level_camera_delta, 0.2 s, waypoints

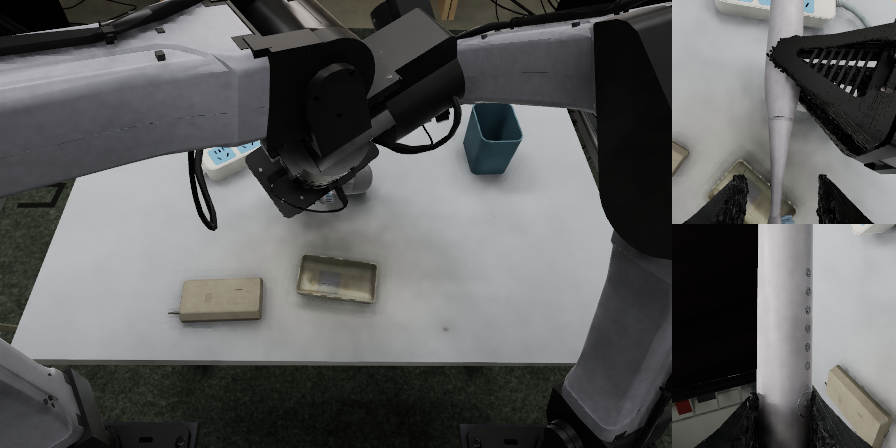R -60 419 397, -92 38 -11, 38 93 2, 25. L -29 379 325, -14 82 55, 80 -23 55, 36. Camera 567, 1 83 56, 100 -1 0

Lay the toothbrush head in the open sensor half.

R500500500500500500475 L495523513500502501499
